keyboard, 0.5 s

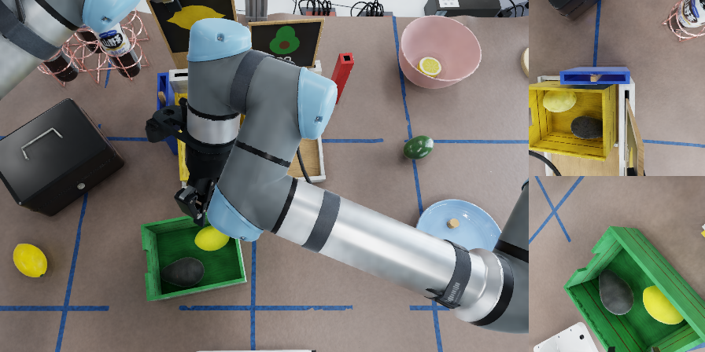R -96 601 136, -15 85 -51, 50 51 70, 34. L -145 439 456, 16 99 2, -9 -1 100, 5. Camera 786, 2 95 33, 100 -2 0

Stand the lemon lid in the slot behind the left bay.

R> a9 f28 s2 i26 q34 j2 L> x5
